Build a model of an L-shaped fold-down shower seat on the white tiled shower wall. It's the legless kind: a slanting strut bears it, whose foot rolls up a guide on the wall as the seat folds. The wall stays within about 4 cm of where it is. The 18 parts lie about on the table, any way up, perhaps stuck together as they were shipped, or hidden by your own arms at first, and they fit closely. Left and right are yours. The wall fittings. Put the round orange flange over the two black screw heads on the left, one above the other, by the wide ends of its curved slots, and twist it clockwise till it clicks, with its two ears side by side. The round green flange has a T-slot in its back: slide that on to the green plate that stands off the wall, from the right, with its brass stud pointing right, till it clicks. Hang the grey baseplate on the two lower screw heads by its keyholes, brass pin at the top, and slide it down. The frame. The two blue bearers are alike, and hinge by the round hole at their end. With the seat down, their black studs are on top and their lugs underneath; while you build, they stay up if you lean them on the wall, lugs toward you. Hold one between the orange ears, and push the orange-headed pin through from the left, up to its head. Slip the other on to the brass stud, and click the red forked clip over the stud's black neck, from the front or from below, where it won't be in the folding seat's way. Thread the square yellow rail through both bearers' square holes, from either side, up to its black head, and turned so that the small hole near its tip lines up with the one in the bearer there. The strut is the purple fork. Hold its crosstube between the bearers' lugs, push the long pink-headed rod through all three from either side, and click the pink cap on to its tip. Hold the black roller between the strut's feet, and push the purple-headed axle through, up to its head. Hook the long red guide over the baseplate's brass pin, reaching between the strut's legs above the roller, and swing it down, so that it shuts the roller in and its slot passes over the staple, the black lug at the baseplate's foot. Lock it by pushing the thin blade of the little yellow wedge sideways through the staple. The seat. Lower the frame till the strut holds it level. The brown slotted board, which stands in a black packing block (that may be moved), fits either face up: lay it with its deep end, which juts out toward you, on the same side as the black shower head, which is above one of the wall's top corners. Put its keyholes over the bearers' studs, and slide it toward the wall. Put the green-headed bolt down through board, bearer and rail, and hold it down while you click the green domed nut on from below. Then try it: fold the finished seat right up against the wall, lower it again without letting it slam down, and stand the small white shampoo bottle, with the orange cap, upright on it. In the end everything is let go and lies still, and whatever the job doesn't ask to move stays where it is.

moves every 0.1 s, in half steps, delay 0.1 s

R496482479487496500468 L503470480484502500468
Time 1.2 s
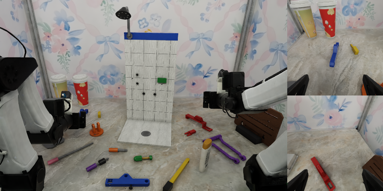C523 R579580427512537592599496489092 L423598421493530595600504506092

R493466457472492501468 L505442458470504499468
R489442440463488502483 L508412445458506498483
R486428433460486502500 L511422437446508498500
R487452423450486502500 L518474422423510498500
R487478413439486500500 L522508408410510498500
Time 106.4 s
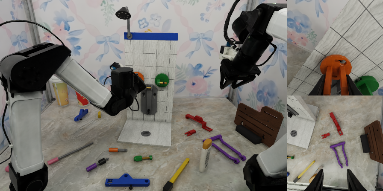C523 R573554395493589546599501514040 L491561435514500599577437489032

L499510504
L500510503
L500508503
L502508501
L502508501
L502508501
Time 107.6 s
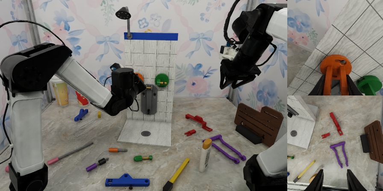C523 R573554395493589546599501514040 L491562435514501599578438490032

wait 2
L500498503
L501498506
L501500508
L500500510
L500502510
L501502511
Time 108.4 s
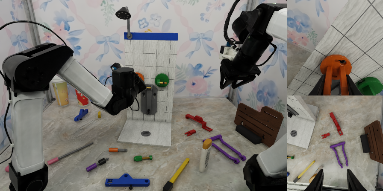C523 R573554395493589546599501514040 L491562436513501599577437490032

L501500508
L501498506
L501498506
L501498506
L501498506
L501498506
L501498506
L501498506
L499498512
L498498519
L498498519503500512490
L496498518505498527490
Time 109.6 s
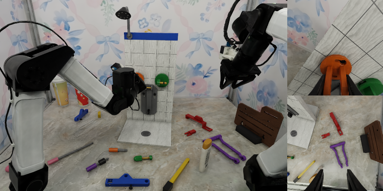C523 R573554395493589546599501514040 L492562438513501599577437490032

L495498509506498538490
L496498505507498543490
L496498505507498549490
L496500505506498553490
L496500505508498555490
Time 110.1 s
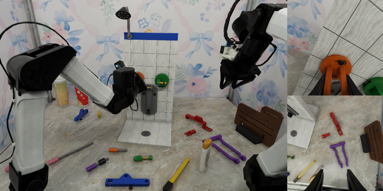C523 R573554395493589546599501514040 L492562438513501599588454488032

L493498505508498555490
L493500505507496559490
L493502505507498559490
L493504505507498562490
L495508503506498563490
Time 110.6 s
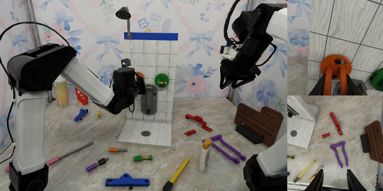C523 R573554395493589546599501514040 L492562438513501599597481487032

L495512503504498554490
L493516505501498544490
L493516505498498532490
L495516503497498523490
L496516505498498519490
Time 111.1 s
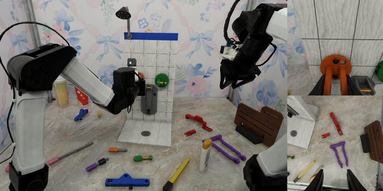C523 R573554395493589546599501514040 L492562438513501599599499487032

L496516505498498516490
L499508502499500507490
L501498498501500498490
hold
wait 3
L500498500501500498528
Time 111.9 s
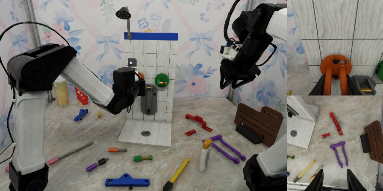C523 R573554395493589546599501514040 L492562438513501599599500487032

L500498500501500498528
L500498500501500498518
hold
hold
hold
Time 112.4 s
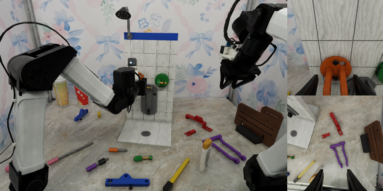C523 R573554395493589546599501514040 L492562439513500599599499487058

hold
L500504497
L500504497
L498504499
L498504499
L501506498
L500506497
L498504499
L500504500
L501504498
L500504497
L498504499
L498504499
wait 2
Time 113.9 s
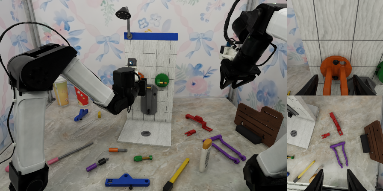C523 R573554395493589546599501514040 L492562439513500599599499487058

hold
L501502473
L501502447500502500500
L494500429498506503491
L493480421499508502491
L484476426495514506494
L476494433488520516500
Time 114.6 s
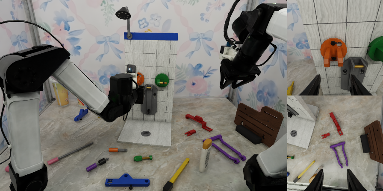C523 R573554395493589546599501514040 L490566427518505598598503482050

L478518434480526525500
L486532430475532531500
L490540429473536535500
L488546427472538536500
L487552426470538538500
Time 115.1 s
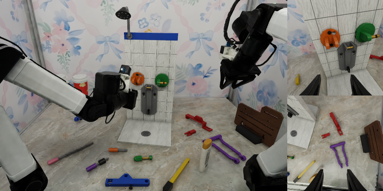C523 R573554395493589546599501514040 L486568413533520592592512464050

L488556425471538541500
L487558423471538541500
L483558421469538539500
L479560420469538539500
L479558417469538539500
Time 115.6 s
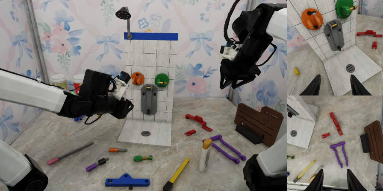C523 R573554395493589546599501514040 L484576400546542578578522442050

L477558416469538539500
L477556413470538538500
L476548415472538536500
L476540417473540535500
L479534417474540533500
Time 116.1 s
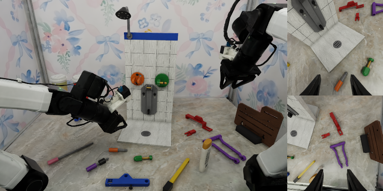C523 R573554395493589546599501514040 L479587385549566557558524422050

L481526417475540531500
L480522416475540531500
L478522414474540530500
L480524413474542530500
L478524411474542530500
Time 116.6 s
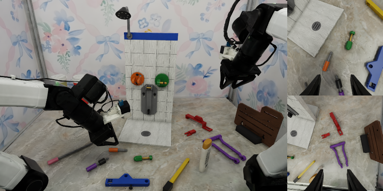C523 R573554395493589546599501514040 L475594371544583534535519408050

L478526411474542530500
L475526412474540530500
L476522417475538529500
L477516429477534526500
L481510440481528521500
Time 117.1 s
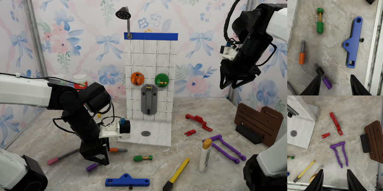C523 R573554395493589546599501514040 L471602357533594511511507401050

L487500459487520513500
L493502469491514508500
L499506479493510505500
L502510481495510503500
L502512484496508502500
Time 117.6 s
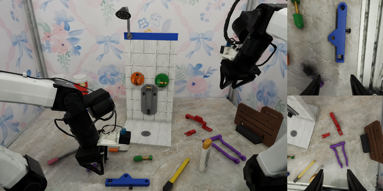C523 R573554395493589546599501514040 L470604352527596503503502400050

L500514484496506502500
L500516484495506503500
L500516484495506503500
L501512486496506502500
L500506487497506500500
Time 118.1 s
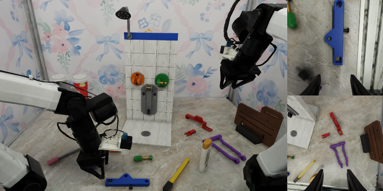C523 R573554395493589546599501514040 L470608351526597502501501400050

L499502489
L499500489
L497500488
L497500488
L496500489
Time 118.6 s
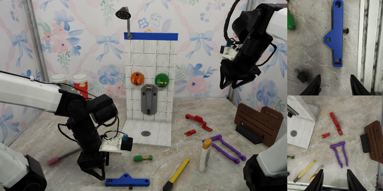C523 R573554395493589546599501514040 L471608351527596502500501400050

L495500491
L495500493
L497498495
hold
hold
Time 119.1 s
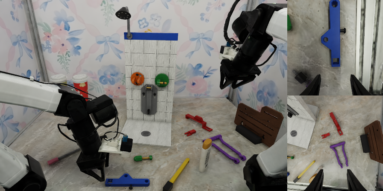C523 R573554395493589546599501514040 L471608350526596500499500400050

hold
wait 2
L505514504500498500500
L509528505
L508528503
L512530504
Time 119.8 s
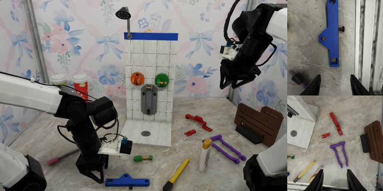C523 R573554395493589546599501514040 L470611349524597498499499400050

L517524508501496498500
L515526510
L514524508501494498500
L511520509501494498500
L511518509503494500500
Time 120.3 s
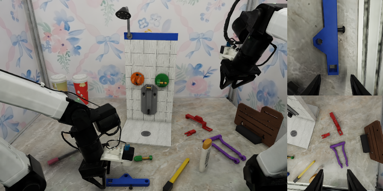C523 R573554395493589546599501514040 L471615349525597498498499400050

L511518509503494500500
L509518507503494500500
L507518508503494500500
L505512509503494500500
L504508511503494500500
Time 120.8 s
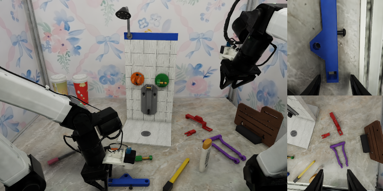C523 R573554395493589546599501514040 L473618349525597498498498400050

L503506510
L501506508
L499506507
L499506507
L499504507
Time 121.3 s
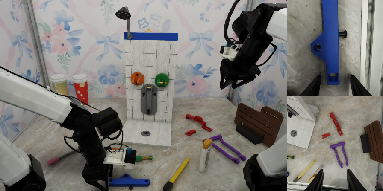C523 R573554395493589546599501514040 L473618349526597499499499400050

L498504506
L499502504
hold
hold
hold
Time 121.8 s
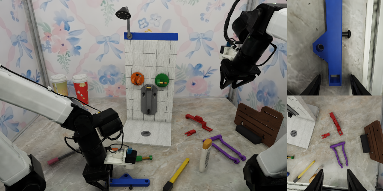C523 R573554395493589546599501514040 L473618350525597500500500400050

hold
L500500500500500500460
L500500500500500500460
L500500500500500500480
L500500500500502500490
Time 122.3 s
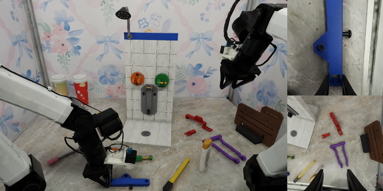C523 R573554395493589546599501514040 L473618350525597500500500400020

L500500500500500500490
L500500500500502500490
L498500499
L500500500
L501500498
hold
R483508499498486503500 L498478499
R464516500497470508500 L498458499
R449522500493458512500 L506440505504502501490
R440528501492450514500 L513428513508504499490
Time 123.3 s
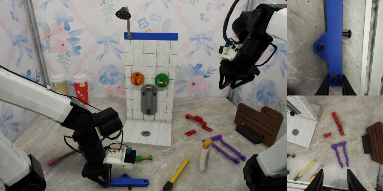C523 R570555394488589544598503522040 L472616349524597499500499400020

R434530504490446515500 L527434531520510503490
R430532501492444517500 L532442540532516508490
R428530502494442518500 L537448550540522511490
R426530500494442518500 L540452557544522512490
R424528499492442519500 L541450565547522511490
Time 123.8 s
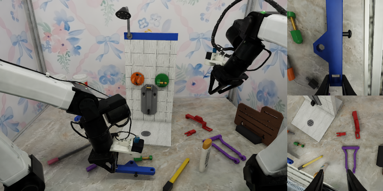C523 R560560395469589533587512548040 L479606356520597513490515402020

R426528498492442519500 L544446567550522511490
R427528496492442519500 L545444569550524511490
R427526493494442521500 L550442570551524510490
R428524492494442521500 L551440571551524510490
R428524492493442522500 L553438572552524508490
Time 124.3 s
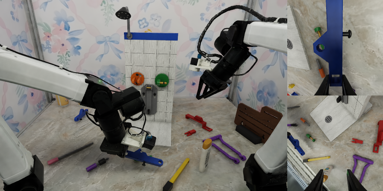C523 R549565396453587516566522572040 L486600366516593534472537412020

R429522490493442522500 L554436573553524506490
R427518489493442522500 L556434572555524508490
R427510489494444523500 L558432571555524508490
R429506487494444523500 L560428573553524506490
R431508487493444522500 L559426574555522505490
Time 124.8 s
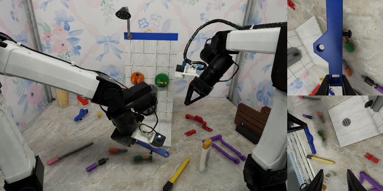C523 R538571397443582496537530588040 L494593377516582555454556431020

R434510484490444523500 L558422576555522505490
R436518478491456518500 L556424572553520504490
R444522471490468515500 L553426565547518501490
R451522469493480512500 L548430555543516501490
R464520474491488511500 L539438544534510496490
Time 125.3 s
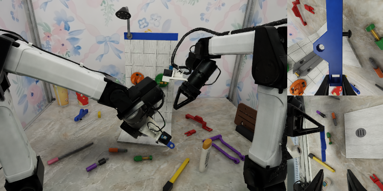C523 R528575396441578480512533594040 L502587386520568571441566454020

R476516481491492508500 L535442540529508495490
R484508485491494508500 L530446536526506493490
R486506486489496507500 L528450535525504494490
R487506484491496505500 L524452534523502493490
R490506484489496504500 L522456533521502493490
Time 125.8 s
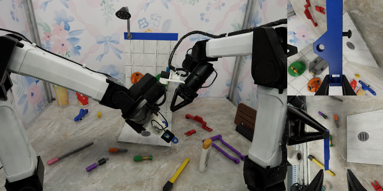C523 R526576395440577480510532594040 L506583390525560576436569466020

R489508481489496504500 L520456533521500493490
R491508483489496504500 L518458532521500493490
R496506486490498503500 L516460528518500494490
R499500492494498501500 L513464523513498493490
R499498494 L508468519512496491490
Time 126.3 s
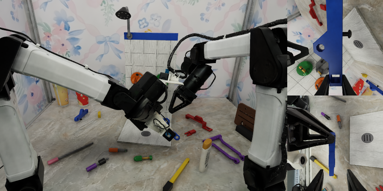C523 R525577394439575476508536593040 L508580392527555579434570473020

L508472516509496492490
L508472516507496491490
L506474515507494491490
L506474515507494491490
L507478511506496492490
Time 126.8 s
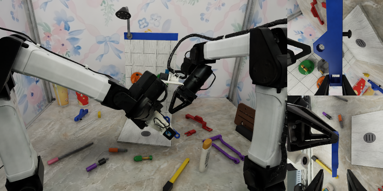C523 R525577393439575475508537592040 L508579393527553581435572474020

L505482507503498492490
L503490502
hold
hold
hold
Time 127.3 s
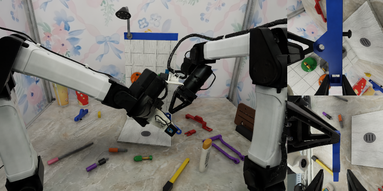C523 R525577393439575475507537592040 L509577394527551582437574475020

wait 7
R492514497
R485526493
R487526494
R488532493
R488528496
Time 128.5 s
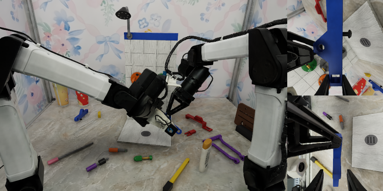C523 R522579392439575475506536593040 L509577394527551582438574475020

R488530493498506499500
R488526493
R491522495
R490518497
R492518497
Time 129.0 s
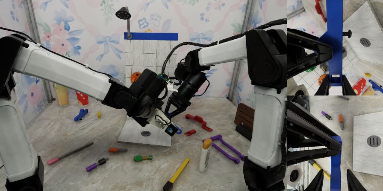C523 R519583391439575474507537593040 L509577394527551582438574475020

R494516495
R495516493
R498512496
R501508496
R502506497
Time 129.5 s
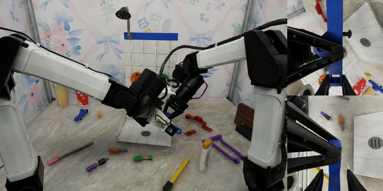C523 R518585391439575475507537593040 L509577394527551582438574475020

R504506495
R504506495
R505506494
R504502495
hold
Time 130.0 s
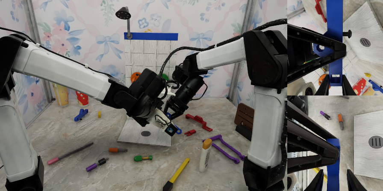C523 R518587390439575474508538592040 L509577394527551582438574475020

R502494501
R502496501
hold
hold
hold
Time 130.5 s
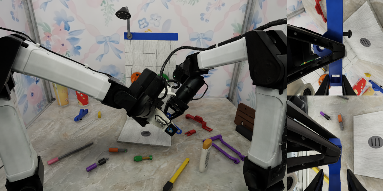C523 R518586390439575476508537593040 L509577394527551582438574475020

hold
R500500500500500500467
R500500500500500500467
R500500500500500500484
R502502501501500498494
R502502501501500498494
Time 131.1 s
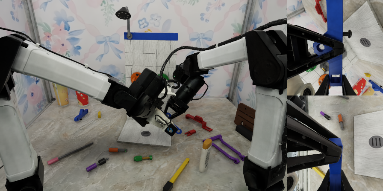C523 R518586390438575475508537592014 L509577394527551582438574475020

R502502501501500498494
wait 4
L500500500500500500514
L500500500500500500512
L499500502500500500509
R497496498
R495494496
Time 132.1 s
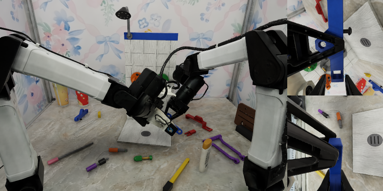C523 R519587391440577477509536593014 L509577394527551582438574475031

R494494498
R494494498
R495494496
R495494496
R495494496
R497494498
R498496499
hold
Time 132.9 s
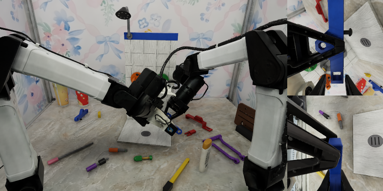C523 R518586390439576476509536593014 L509577394528551582438574475031

hold
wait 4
L498494483
L495486471
L492484461
L490490467499500504500
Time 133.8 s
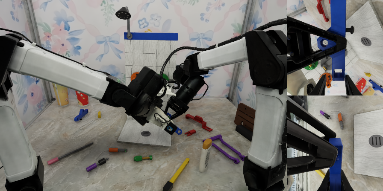C523 R518586390439575475508537592014 L508574392529550582439575475031

L489494471
L487498477499496504500
L487498477
L490496477
L489496479
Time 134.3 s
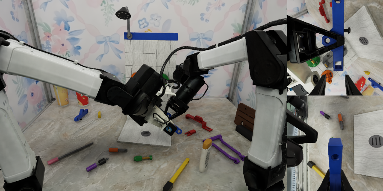C523 R518586390439575475508537593014 L507572388529550581439575476031

L489496479
L489496481
L491496485
L493498492
L495500493
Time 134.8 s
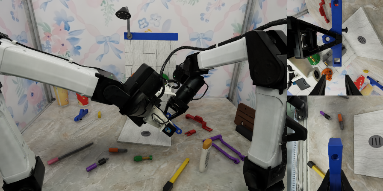C523 R518586390439575475508537593014 L506571386529551581438575475031

L497500495
L498500496
L499500494
L499498494
hold
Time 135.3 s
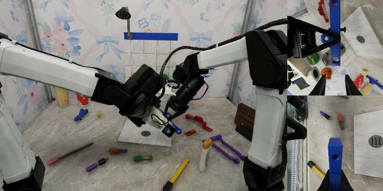C523 R518586390439575475508537593014 L506572385528551582438574475031

hold
hold
hold
hold
hold
L479522501487498500514
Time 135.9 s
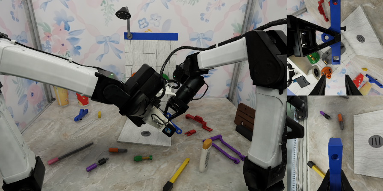C523 R518586390439575475508537593014 L506571385527550582438574475031

L456542504474496500514
L446550504470496499508
L431562497463494499500
L427578483457494499500
L440574479462496500500
